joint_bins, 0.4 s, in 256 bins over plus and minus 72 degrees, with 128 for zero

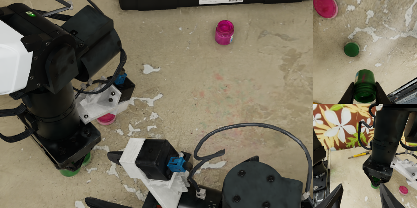R joints 73 78 18 54 6 0, 128 54 176, 39 92 -10, 92 -39 0, 60. L joints -41 95 66 -63 1 10, 209 120 83, -3 0 -100, -77 -63 2, 32. Camera -112 1 716, 54 -1 -84, -2 -100 0

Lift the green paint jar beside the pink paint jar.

135 188 166 152 184 128 160 145 148 154 113 136 162 39
